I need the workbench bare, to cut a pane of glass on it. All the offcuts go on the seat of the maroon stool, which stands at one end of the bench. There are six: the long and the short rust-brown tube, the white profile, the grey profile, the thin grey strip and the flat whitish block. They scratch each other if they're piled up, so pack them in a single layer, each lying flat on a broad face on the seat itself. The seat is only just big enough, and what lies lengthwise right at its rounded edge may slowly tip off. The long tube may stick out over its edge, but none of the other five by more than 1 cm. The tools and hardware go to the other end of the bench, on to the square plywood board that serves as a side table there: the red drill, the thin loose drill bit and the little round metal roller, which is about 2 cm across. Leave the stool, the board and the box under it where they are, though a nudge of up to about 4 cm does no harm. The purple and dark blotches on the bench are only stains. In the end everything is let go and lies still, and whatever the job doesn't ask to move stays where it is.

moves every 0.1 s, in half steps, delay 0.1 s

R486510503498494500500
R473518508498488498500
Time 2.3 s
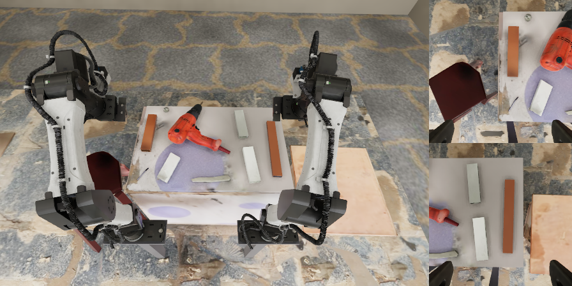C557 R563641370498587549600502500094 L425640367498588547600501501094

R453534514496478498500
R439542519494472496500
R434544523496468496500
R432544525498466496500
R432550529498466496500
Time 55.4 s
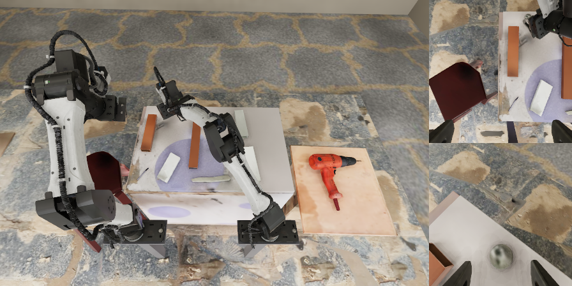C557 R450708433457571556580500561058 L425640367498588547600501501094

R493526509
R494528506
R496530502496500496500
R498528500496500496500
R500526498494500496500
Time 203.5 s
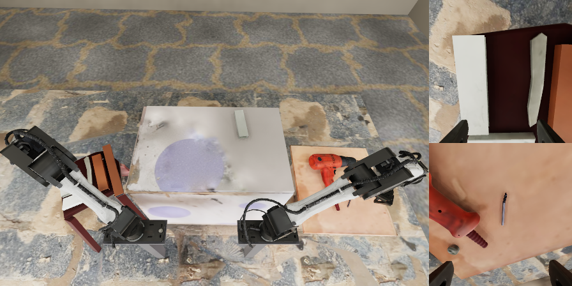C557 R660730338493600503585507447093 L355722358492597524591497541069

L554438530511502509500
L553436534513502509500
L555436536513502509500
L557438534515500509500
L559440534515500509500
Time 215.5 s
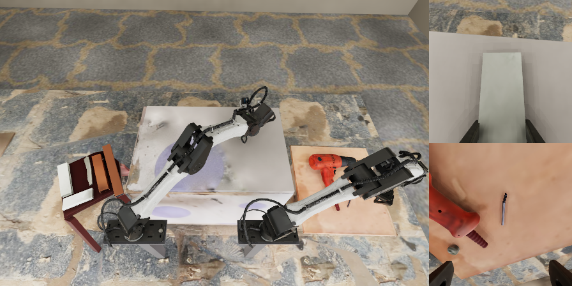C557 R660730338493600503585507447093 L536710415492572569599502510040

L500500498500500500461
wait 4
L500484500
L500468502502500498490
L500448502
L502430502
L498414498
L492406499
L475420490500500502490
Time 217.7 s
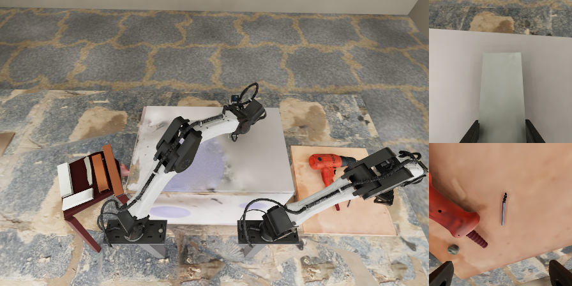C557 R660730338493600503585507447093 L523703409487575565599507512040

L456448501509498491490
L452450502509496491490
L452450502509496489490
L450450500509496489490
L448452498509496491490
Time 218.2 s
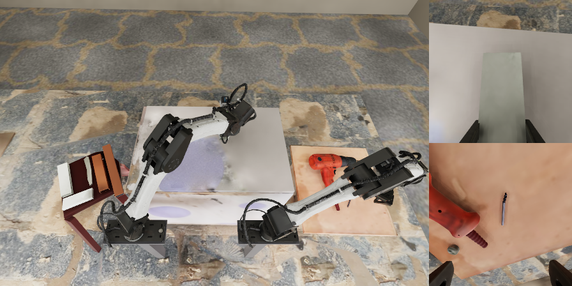C557 R660730338493600503585507447093 L512702406486575565599506514040

L446452498511498491490
L446454498511498491490
L444456498509498491490
L442454498509496491490
L440456497509496491490
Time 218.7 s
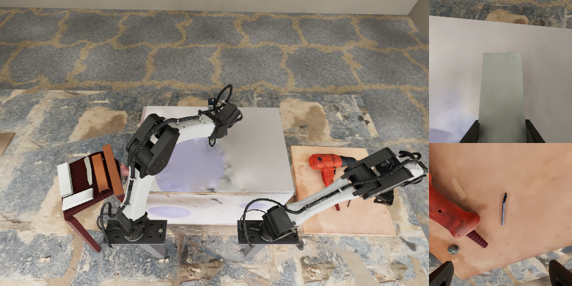C557 R660730338493600503585507447093 L500701402485575565598506517040

L435458493510496493490
L433460493510496493490
L433462493510498493490
L431464493510498493490
L431464493510498493490
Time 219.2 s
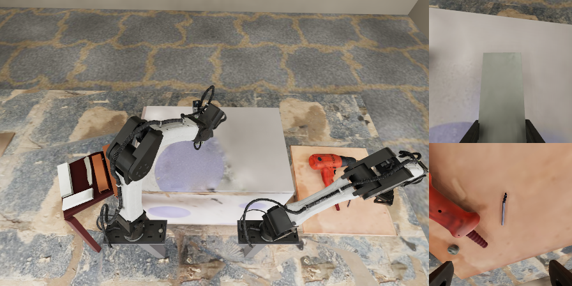C557 R660730338493600503585507447093 L485700398483575564598505520040

L431464493510498493490
L431466493510498493490
L431466491510498493490
L429468491510498493490
L429470489510498495490
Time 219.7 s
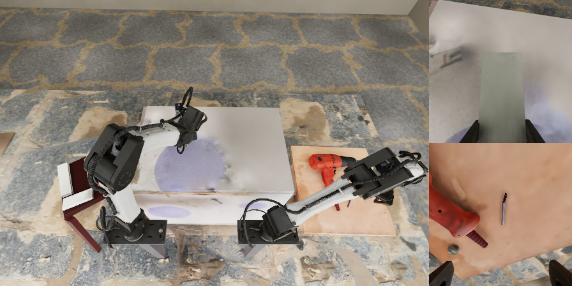C557 R660730338493600503585507447093 L469699394481575563597505524040

L427470490510498495490
L427472490510500495490
L425472490510500495490
L425472490510500495490
L425474490510500495490
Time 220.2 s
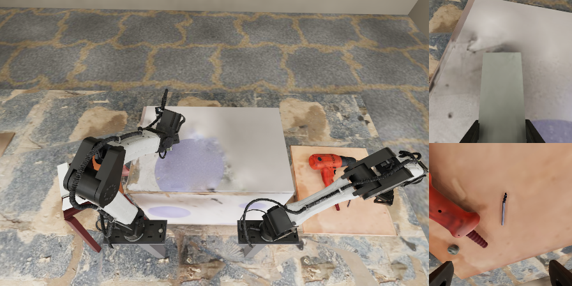C557 R660730338493600503585507447093 L452699389478575562596504528040

L427474490510502495490
L427476490510502497490
L431476491510504497490
L433474491510504497490
L437474493510506497490
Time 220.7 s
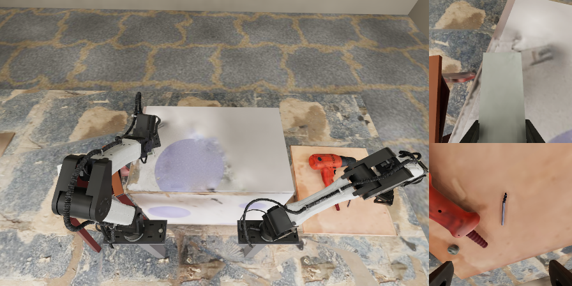C557 R660730338493600503585507447093 L434699383476576561594503533040

L439474495510506499490
L441476494510506499490
L443478494510506499490
L444476496512506499490
L446476498512508499490
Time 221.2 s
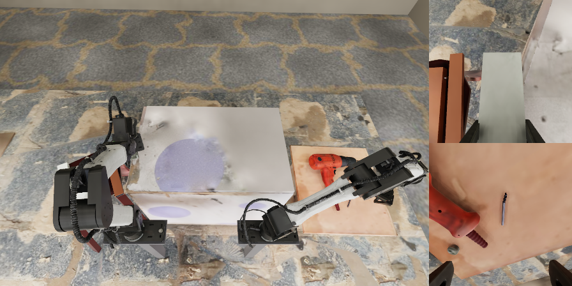C557 R660730338493600503585507447093 L419699379474576559593503536040

L446478498514508499490
L446482498514508501490
L446490498514508501490
L446496502514508501490
L442504502512508501490
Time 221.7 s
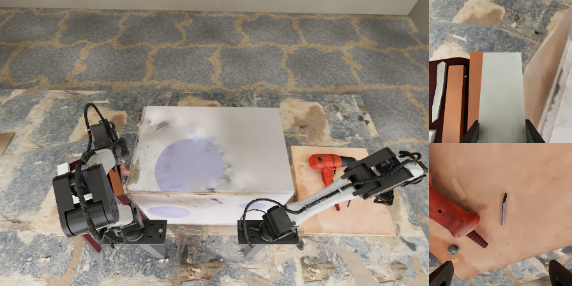C557 R660730338493600503585507447093 L406701374473576559592502539040

L440514503512508501490
L436520501510508501490
L434520501512508503490
L442510506514508505490
L440510507514510505490
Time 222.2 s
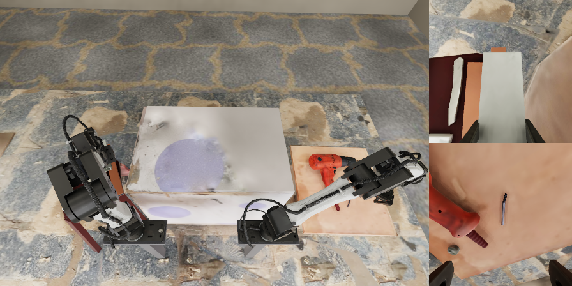C557 R660730338493600503585507447093 L392709369473577557590501543040

L436510507514510505490
L446504508514508505490
L441500513515508507490
L431496515517508509490
L439492519515508509490
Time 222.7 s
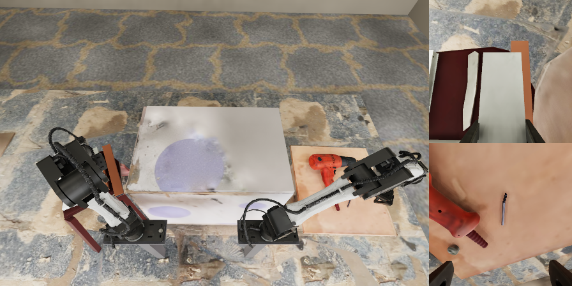C557 R660730338493600503585507447093 L382717365473578557590499544040

L429490517517508509490
L423490520517508511490
L431486521517506509490
L437488517515506509490
L443488518515508509490
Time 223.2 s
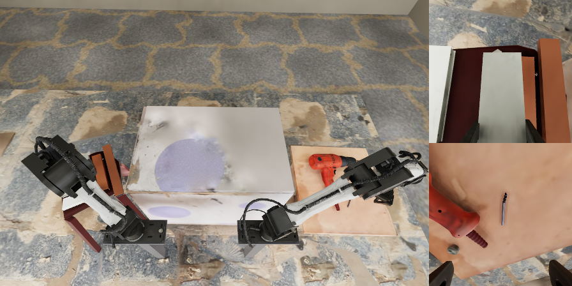C557 R660730338493600503585507447093 L371722362472577557589499546040

L449486520515508509490
L451488518513506507490
L455486519513508507490
L453486518513506507490
L457484515513506507490
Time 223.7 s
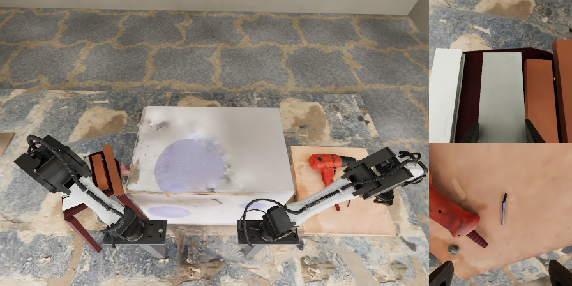C557 R660730338493600503585507447093 L364725361471577558589499546040

L465484517513506507490
L467484519513506507490
L467486519513506507490
L465486517513506507490
L465486517513506507490
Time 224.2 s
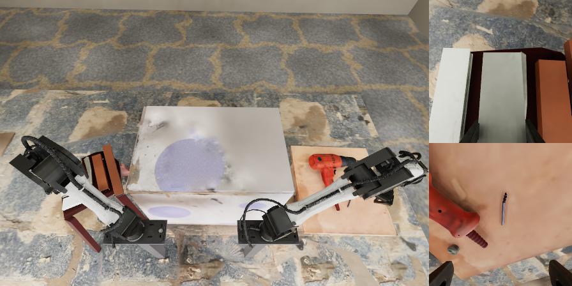C557 R660730338493600503585507447093 L361728360471576558589499546040

L467482519512506505490
L473480520512506505490
L477478520510506505490
L483478519510506505490
L483480519510506505490
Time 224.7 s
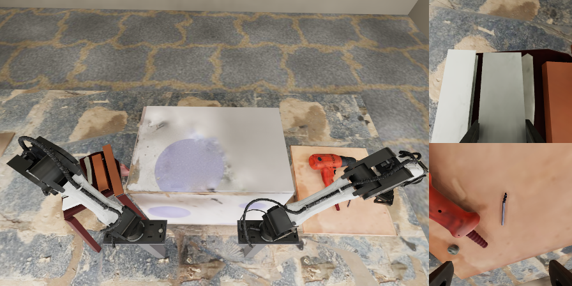C557 R660730338493600503585507447093 L359728360470576558589499546040

L483480519510506505490
L483480517510506505490
L485482515508504503490
L489486511506502504490
L494494506
hold
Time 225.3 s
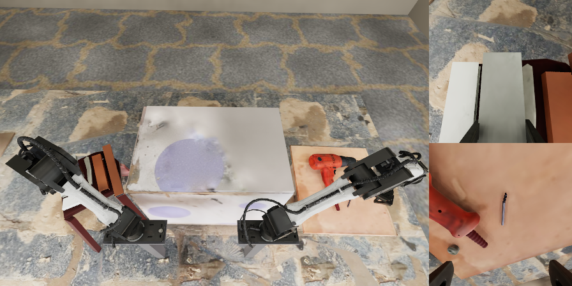C557 R660730338493600503585507447093 L357726362470572562590500544040

hold
hold
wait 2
L500512498
L500526498
L498540500
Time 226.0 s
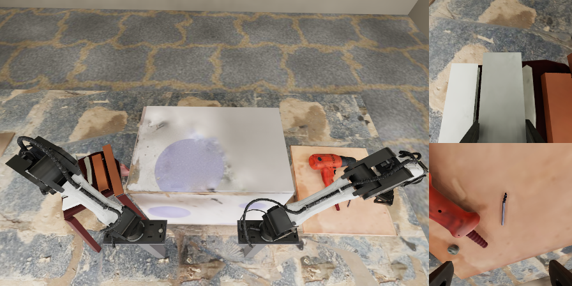C557 R660730338493600503585507447093 L357727362470572562590499544040

L496542500
L496526500
L492518503
L490514505
L494520502
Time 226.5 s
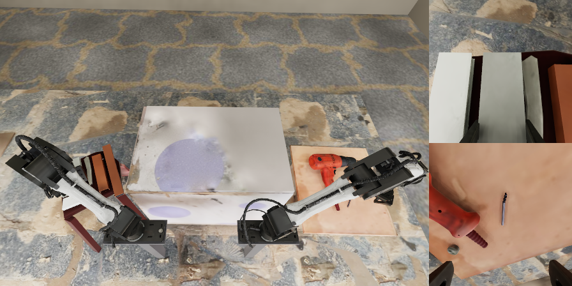C557 R660730338493600503585507447093 L357734362471573562590499544040

L498514500
L496510500
L494510502
L496514502
L498516500
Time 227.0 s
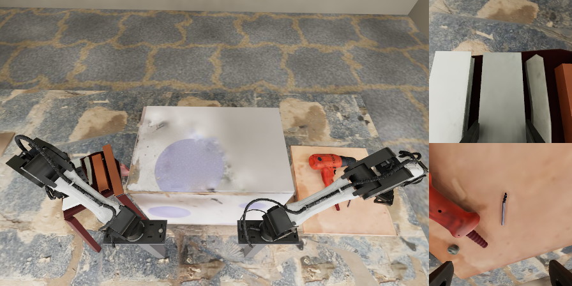C557 R660730338493600503585507447093 L356737362470572562590499544040

L498514500
L498510500
L498504500
hold
hold
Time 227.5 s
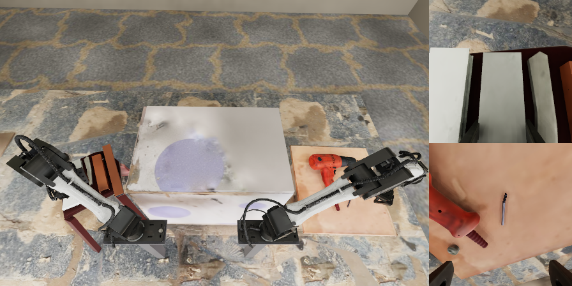C557 R660730338493600503585507447093 L356739363470572562590499544040

L502500498500500500514
L502500498500500498511
L502500498500500498510
L504502498
L504502498
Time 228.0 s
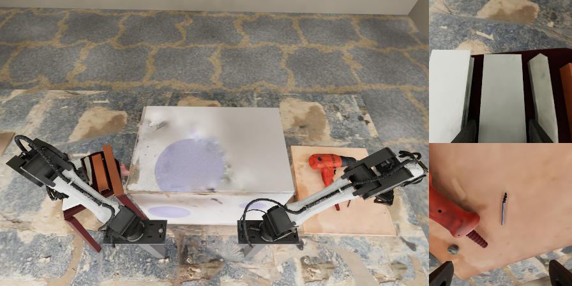C557 R660730338493600503585507447093 L355739363470572563590499544051

L504502498
L504502498
L504502498
L504502498
L504502498
L504502498
L504502498
L504502498
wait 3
L498490500500500502500
L496480504
L492462507504500506500
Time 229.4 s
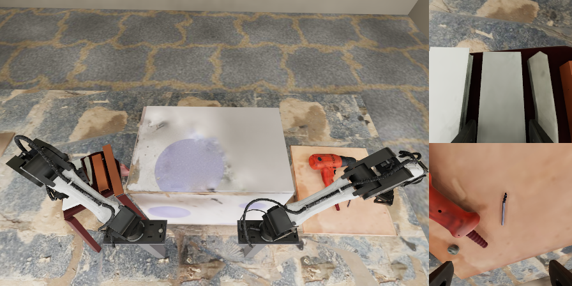C557 R660730338493600503585507447093 L356739362471572562590499544051

L487444509505498508500
L487434509505498508500
L492438507
L500450502
L506458498500500498500
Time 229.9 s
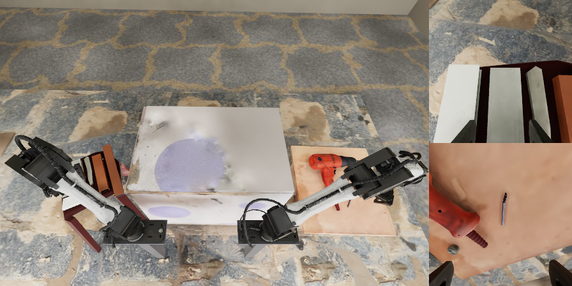C557 R660730338493600503585507447093 L354731363468570564590501544051

L508458495
L510456493498500496500
L511456487
L513458483
L516460477498500498540
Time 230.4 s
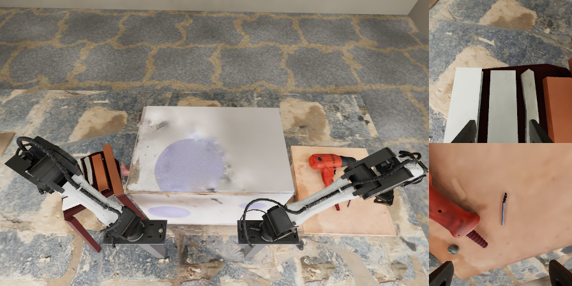C557 R660730338493600503585507447093 L355723362469571563590500544051

L522464470498502498540
L527472464498502498524
L531478462
L528490474
L521496486
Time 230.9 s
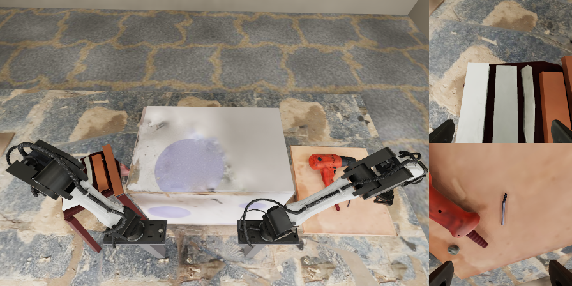C557 R660730338493600503585507447093 L356716357469572562589499546093

L518500497
L514500497
L514500497
L512498497
L508496499
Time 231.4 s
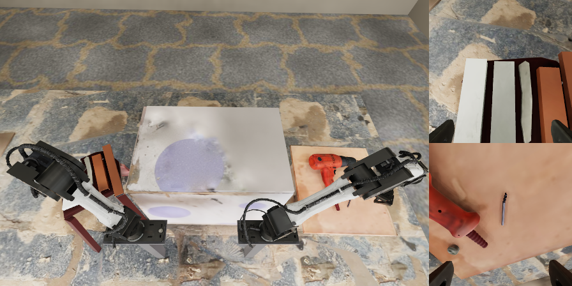C557 R660730338493600503585507447093 L358717356470572562589499545093

L504496502
L500496502
hold
hold
hold
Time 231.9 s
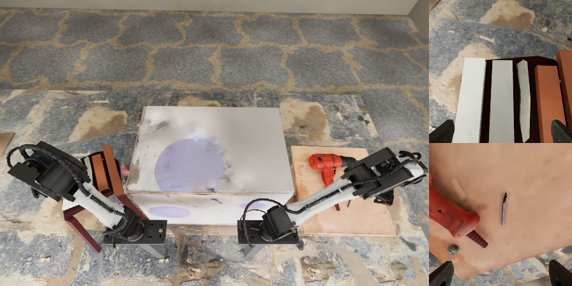C557 R660730338493600503585507447093 L359716355470572562590499544093

hold
hold
hold
hold
hold
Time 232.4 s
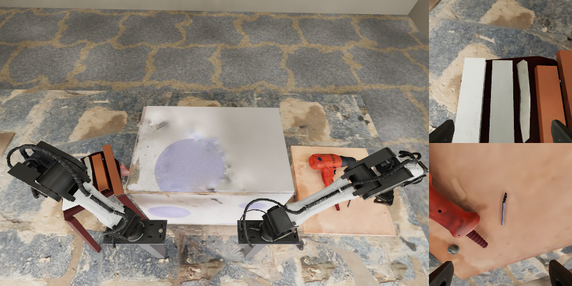C557 R660730338493600503585507447093 L359716355470572562590499544093

hold
hold
hold
hold
hold
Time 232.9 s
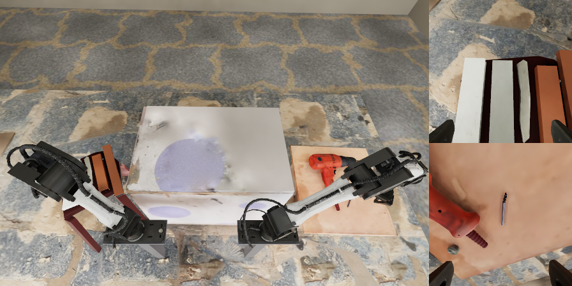C557 R660730338493600503585507447093 L359716355470572562590499544093

done
